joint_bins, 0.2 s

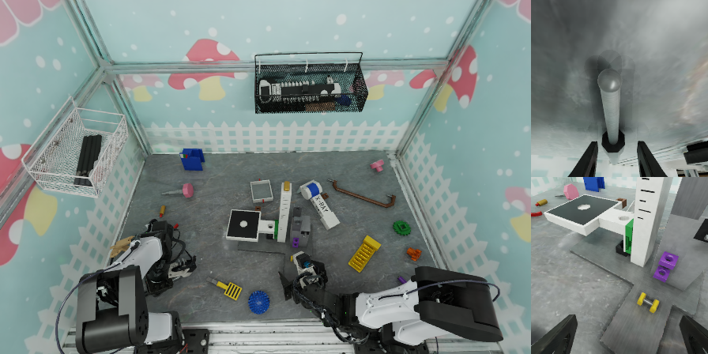R joints 75 82 15 33 43 26, 186 -47 71, 82 40 -42, 44 -90 -1, 95. L joints 9 79 36 -54 -21 69, 145 386 25, -19 33 -93, -88 -48 1, 39. Camera -121 48 892, 63 -1 -77, -1 -100 0

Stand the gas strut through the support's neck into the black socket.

128 128 128 128 128 128 255 129 127 128 128 128 129 108
